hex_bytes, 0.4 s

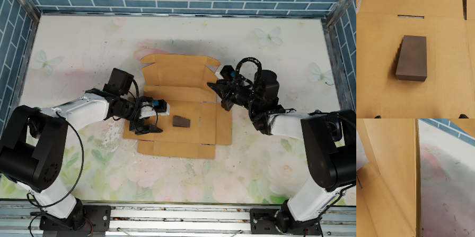R 109 752 406, -78 32 54, 56 -3 83, 2. L -59 806 299, 73 69 -3, 0 -4 -100, 63. Camera 839, 0 93 36, 100 0 0

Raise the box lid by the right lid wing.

7FF8067FE800800800FFF7FA8008047FB80380A546
